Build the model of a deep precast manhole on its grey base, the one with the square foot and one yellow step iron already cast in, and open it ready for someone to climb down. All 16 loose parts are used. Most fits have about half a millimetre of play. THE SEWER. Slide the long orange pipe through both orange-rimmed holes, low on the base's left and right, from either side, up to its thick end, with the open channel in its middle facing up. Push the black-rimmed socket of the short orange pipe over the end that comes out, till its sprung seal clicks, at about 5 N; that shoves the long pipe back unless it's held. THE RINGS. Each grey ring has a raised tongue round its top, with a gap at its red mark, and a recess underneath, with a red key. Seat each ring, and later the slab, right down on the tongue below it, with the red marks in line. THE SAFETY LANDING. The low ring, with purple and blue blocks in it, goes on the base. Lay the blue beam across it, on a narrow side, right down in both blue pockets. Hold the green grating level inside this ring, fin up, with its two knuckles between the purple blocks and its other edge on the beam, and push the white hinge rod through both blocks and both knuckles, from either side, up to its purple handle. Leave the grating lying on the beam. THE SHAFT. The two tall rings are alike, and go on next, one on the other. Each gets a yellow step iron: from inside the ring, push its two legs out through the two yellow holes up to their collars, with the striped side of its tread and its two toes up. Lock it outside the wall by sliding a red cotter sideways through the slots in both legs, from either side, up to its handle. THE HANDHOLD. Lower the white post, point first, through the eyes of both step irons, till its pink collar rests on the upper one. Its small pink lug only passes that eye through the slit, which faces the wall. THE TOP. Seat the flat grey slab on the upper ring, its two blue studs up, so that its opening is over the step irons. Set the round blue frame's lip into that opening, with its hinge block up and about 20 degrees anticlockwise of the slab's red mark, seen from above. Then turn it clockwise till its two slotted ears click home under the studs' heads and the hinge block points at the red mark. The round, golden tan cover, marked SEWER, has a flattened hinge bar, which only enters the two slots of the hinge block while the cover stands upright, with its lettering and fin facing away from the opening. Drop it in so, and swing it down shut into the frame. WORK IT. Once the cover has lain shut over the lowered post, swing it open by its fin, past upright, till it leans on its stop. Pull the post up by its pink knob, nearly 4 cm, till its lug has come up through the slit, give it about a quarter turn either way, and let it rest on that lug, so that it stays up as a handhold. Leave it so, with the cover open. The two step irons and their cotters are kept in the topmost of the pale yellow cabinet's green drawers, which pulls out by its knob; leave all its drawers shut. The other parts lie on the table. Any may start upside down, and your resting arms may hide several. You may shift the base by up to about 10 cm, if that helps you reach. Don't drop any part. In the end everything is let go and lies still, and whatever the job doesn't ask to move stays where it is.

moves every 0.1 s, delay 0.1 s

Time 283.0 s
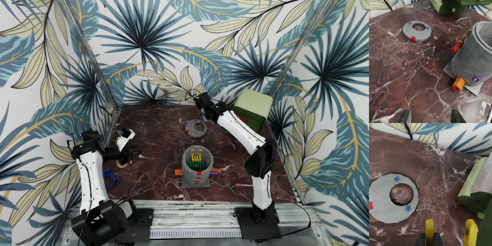C552 R543667395517576563596474506006 L455659337570554546563483424039

R502586480477523525494 L507497495501501495500
R500579475478524523494 L506497495501501495500
R499573471479525521494 L506497495501501495500
R498563474483522517494 L505498495501501496500
R499556478486520514494 L504498496501500497500
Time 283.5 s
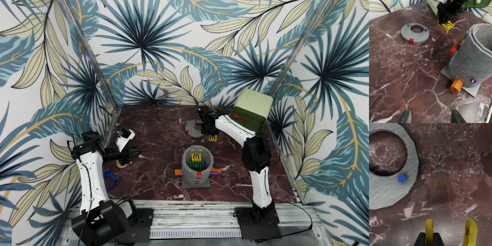C552 R548701386512595530598493483006 L456658337572552546562482424039

R497540486492514510494 L502499498
R495528493497509508494
R495514498500506505494
R496507500501504504494
R498503501501503502494
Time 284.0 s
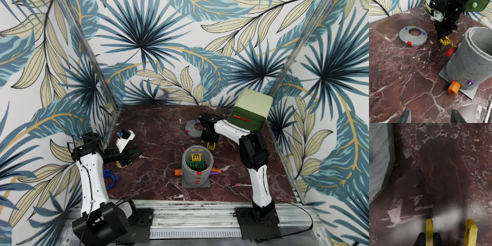C552 R548714382506598519596500471006 L457658336573550547562482423039

R500503500
R500503498
R500503498
R501503498
R501502498
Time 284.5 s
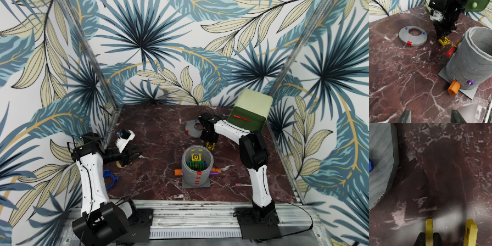C552 R547715382505598520595502470006 L457658336573550547562482423039

hold
hold
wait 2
R500502500
R500504500
R500507500
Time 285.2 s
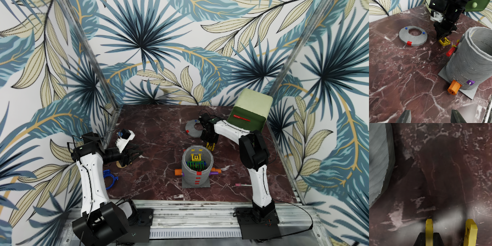C552 R548716382505598519595501469006 L457658336573550547562482423039

R500508500
R500509501
R500510501
R500507501
R500505501
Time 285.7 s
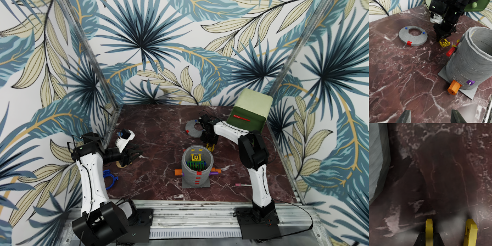C552 R548718382505598520595501469006 L457658336573550547562481423039

R500505500
R500505500
R501505500
R500504499
R500504500
R500504500
R500504499
R500500500
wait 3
R500500500500500500529
R500500500500500500529
R500499500500500500521
R501496499
R501496499
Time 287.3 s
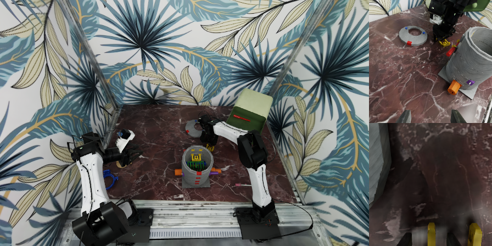C552 R547719382505598520595502469034 L457658336573550547562481423039

R501496499
R501496499
R501496499
R501496499
R501496499
R501496499
R501497499
R500496500
R499496501
R499496502
R499496502
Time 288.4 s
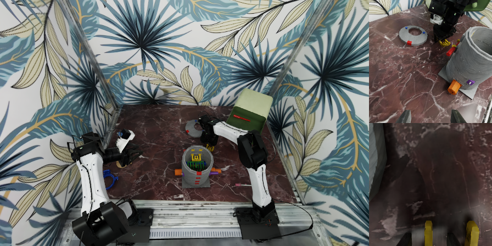C552 R548719381505598519595501469034 L457658336573550547562481424039

R499497502
R499497502
R499497502
R499497502
R499497502
R499497502
R499497502
R499497502
R499498502
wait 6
R499497500
R499493500
R499485497
R498477495
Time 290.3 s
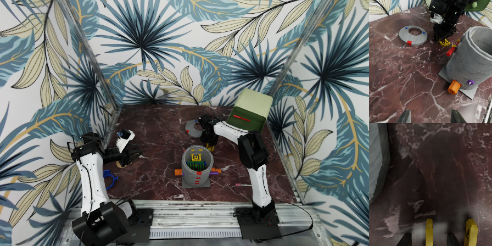C552 R548718381505598519595501469034 L457658336573550547562481424039

R498470486502500500500
R497467478502501499500
R499475466503501497500
R502487457502501496500
R506503463500501495500
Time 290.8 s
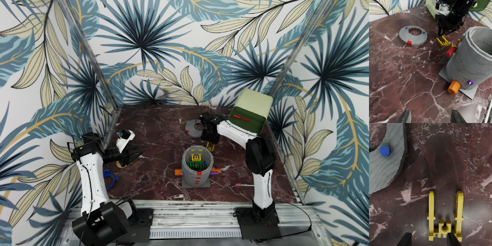C552 R547705376503597524595505469034 L457658336573550547562481424039

R505511477501502496500
R504512492501502497500
R502511497501502497500
R500506499
R500505498
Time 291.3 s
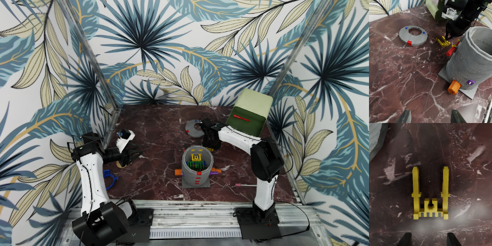C552 R548706368506597524595502468034 L457658336573550547562481424039

R500506497
R500506496
R500506496
R502506497
R502505498
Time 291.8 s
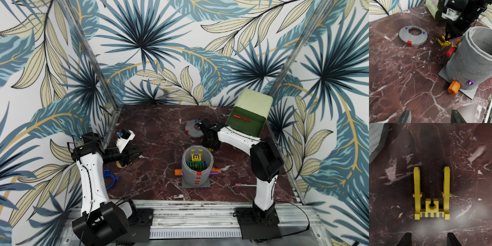C552 R548707368507596526595502467034 L457658336573550547562481424039

R502504499
R501503499
R501503499
R501503499
R501503499
R500502500
R500502500
R500502500
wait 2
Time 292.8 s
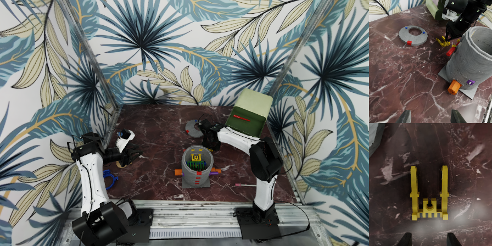C552 R548707368508596525594501467034 L457658336573550547562481424039

hold
hold
R500500501500500501540
R500499501500500501540
R500500500500499501529
R500500500500499500509
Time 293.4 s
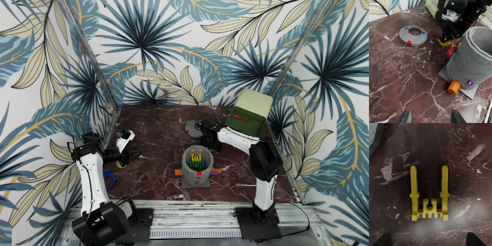C552 R548708368508597525594501467075 L457658336573550547562481424039

R501508502500499500505
R503515504
R503518504
R502519504
R502515505
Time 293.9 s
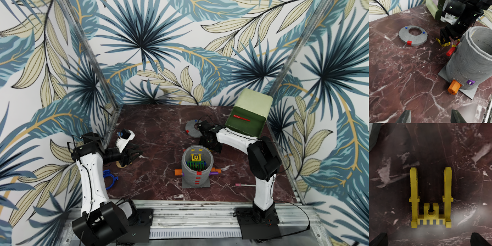C552 R548711368508596525595500468082 L457658336573550547562481424039

R501512505
R501510505
R500510503
R501509502
R501509502
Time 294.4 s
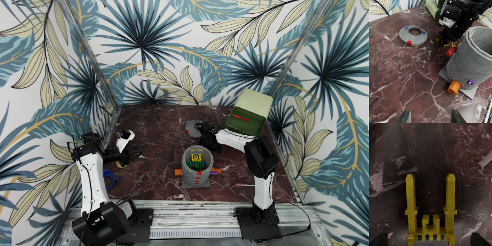C552 R549716370508596525595501468082 L457658336573550547562481424039

R501509502
R501507501
R501505500
R501503499
R501502499
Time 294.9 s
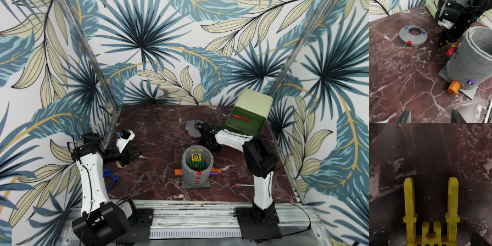C552 R549718371508596526595501468082 L457658336573550547562481424039

R501503499
R501502499
hold
hold
hold
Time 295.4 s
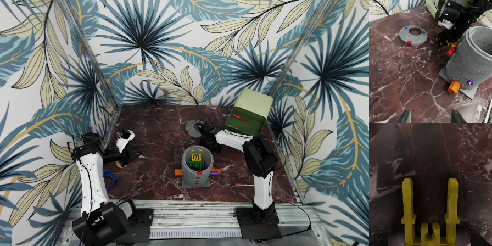C552 R549718370508596525595501468082 L457658336573550547562481424039

hold
R500500500500500500460
R500500500500500500460
R500500500500500500460
R500500500500500500460
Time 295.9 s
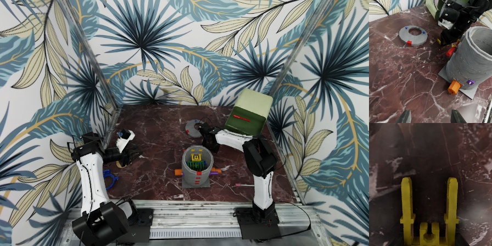C552 R549718370508596525595501469046 L457658336573550547562481424039

R500500500500500500460
R500500500500500500460
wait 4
R499492500
R499483500
R494463501502499501490
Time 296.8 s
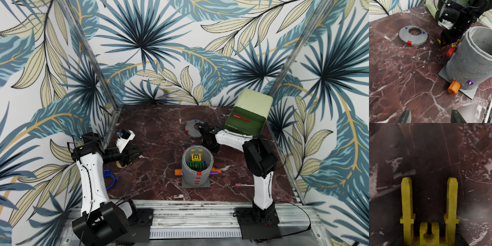C552 R549718370508597525595500469046 L457658336573550547562481424039

R489443502503499501490
R479420502506497504490
R471404498508496505490
R466397487508494506490
R468398478508494506490
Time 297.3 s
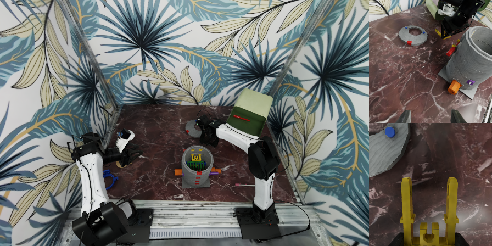C552 R542699372504596529596504472046 L457658336573550547562481424039

R476403467506495505490
R483405460505495505490
R490409453505495505490
R495413448505495505490
R497437440501494502490
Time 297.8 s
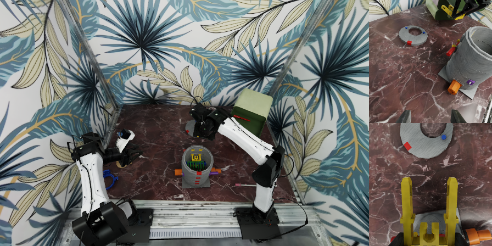C552 R530665361492593536598514484046 L457658336573550547562481424039

R496458436499493499490
R494493431495491493490
R491514431493490490490
R494528440494492489490
R497531451496494491490
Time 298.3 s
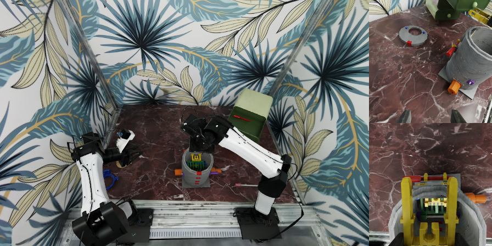C552 R523660336492596528600508500046 L457658336573550547562481424039

R501527471500497496490
R501520487503500501490
R499509500505502505490
R497502506506502506490
R496495507506502506490
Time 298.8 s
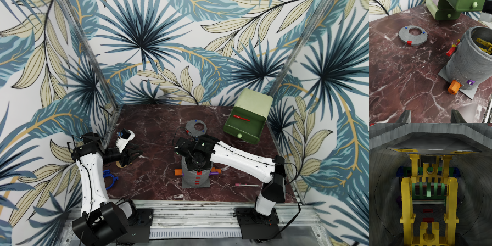C552 R524676325503598521600496506046 L457658336573550547562481424039

R496494505505501506490
R497493503504501505490
R498492502503501504490
R498491501503501504490
R498491501503501503490
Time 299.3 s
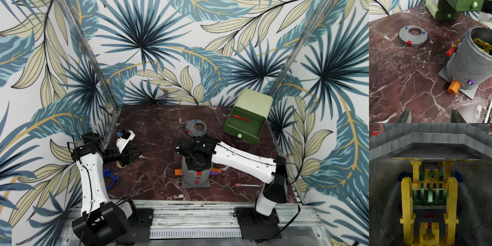C552 R524677326501597523600498505046 L457658336573550547562481424039

R499491501502501503490
R499492500502501503490
R499492500502501503490
R500493499
R501496499
hold
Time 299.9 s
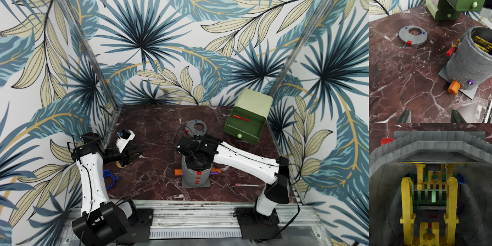C552 R523675326497597525600502504046 L457658336573550547562481424039

hold
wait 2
R503501502501500499490
R506501504502501498490
R505501504
R505501506
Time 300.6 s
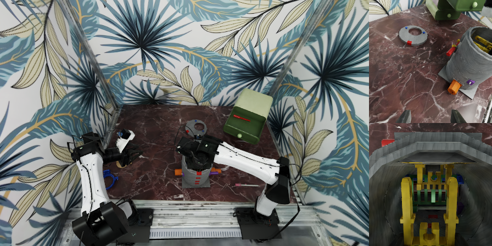C552 R523675327498596527600501504046 L457658336573550547562481424039

R504501508
R503501507
R502501506
R502501505
R502501505
R502501505
R501501504
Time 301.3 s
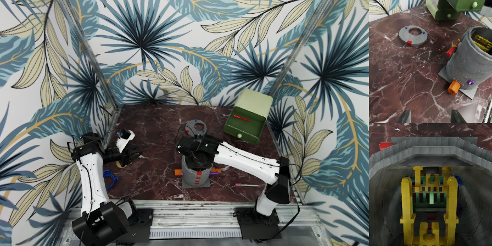C552 R523675327498596527600501503046 L457658336573550547562481424039

R500501502
hold
hold
hold
R499501502
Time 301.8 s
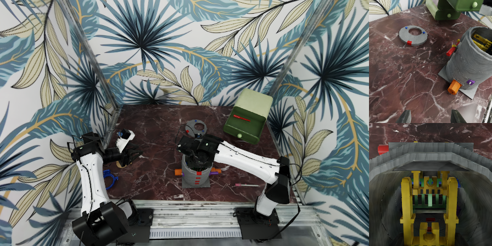C552 R524675328499596527600500504046 L457658336573550547562481424039

R500501504
R500501506
R500501507
R499501506
R498501506
R497501508
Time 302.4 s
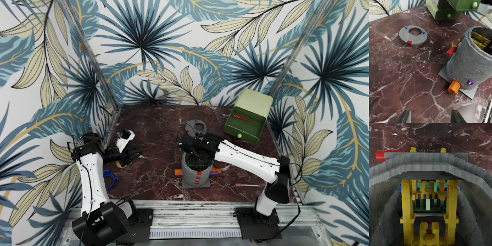C552 R525675330499596528600500504046 L457658336573550547562481424039

R497501510
R497501510
R498501510
R498500511
R498500509
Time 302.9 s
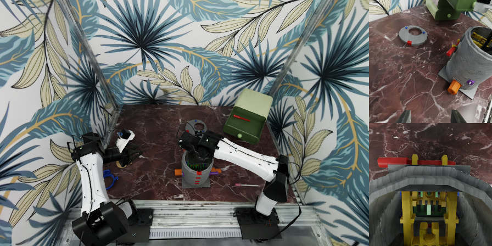C552 R524675332498596527600501504046 L457658336573550547562481424039

R498500510
R498500509
R498500508
R498500509
R498500509
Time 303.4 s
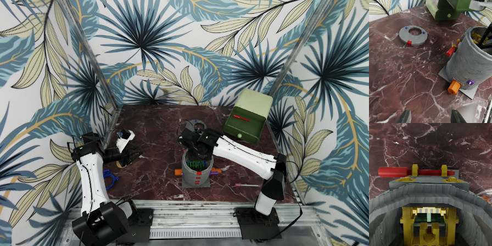C552 R524675335499596527600500504046 L457658336573550547562481424039

R498500508
R498500509
R499500509
R498500508
R499500506
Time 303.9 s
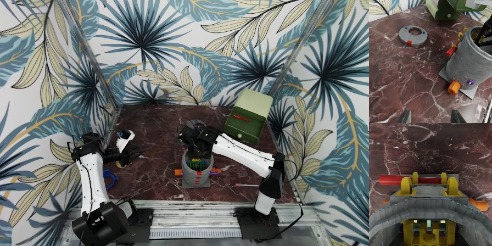C552 R524675338499596528600500504046 L457658336573550547562481424039

R498500503
R499500503
R499500503
R499500503
R499500503
R499500503
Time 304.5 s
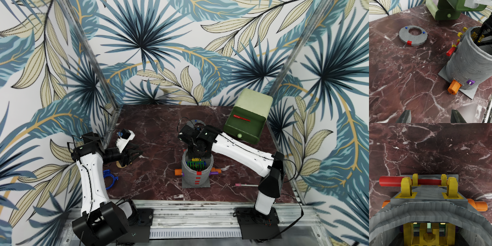C552 R524675339499596527600500504046 L457658336573550547562481424039

R499500502
R500500502
R500500502
R500500502
R500500502
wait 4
R500500501501501500514
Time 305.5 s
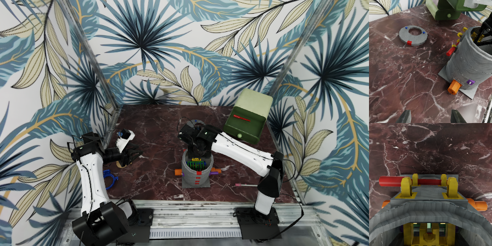C552 R524675339499596526600500504046 L457658336573550547562481424039

R500500501501501500509
R500500501501501500508
R499501496
R499502493
R499502493
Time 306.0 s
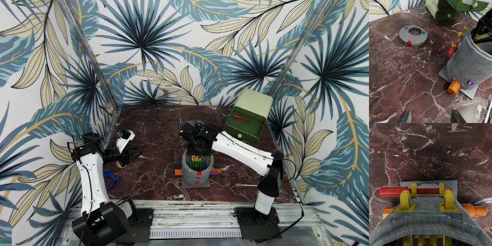C552 R524674342499596529600501502055 L457658336573550547562481424039

R499502493
R499502493
R499502494
R500502495
R500502497
R500501498
hold
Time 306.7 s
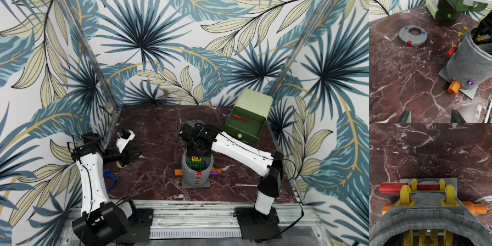C552 R524674340499596528600500502055 L457658336573550547562481424039

hold
hold
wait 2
R500494498
R500488496
R500481494
